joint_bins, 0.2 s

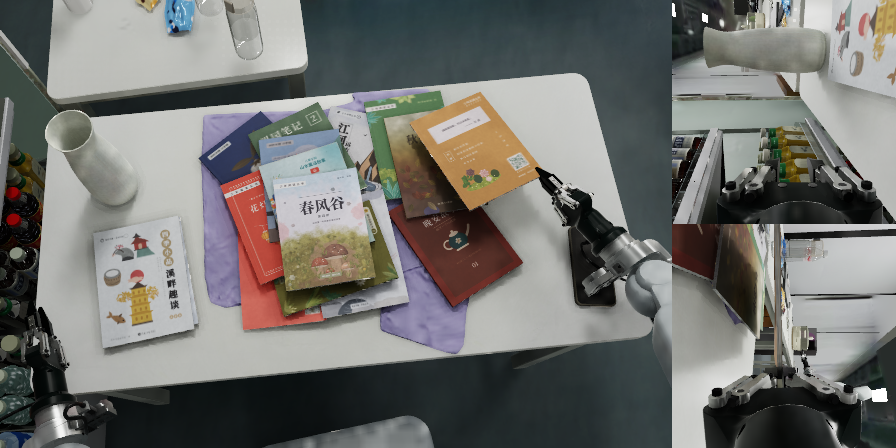R joints -58 26 7 68 -35 27 24, 580 -483 96, 92 37 -14, 13 5 99, 5. L joints 93 -43 -37 -108 41 22 -6, 500 464 108, 96 20 -18, -17 -4 -98, 30. Camera 185 -4 1133, 33 -7 -94, -20 -98 0

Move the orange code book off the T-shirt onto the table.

123 126 134 120 140 118 125 0 128 128 128 128 128 128 128 85
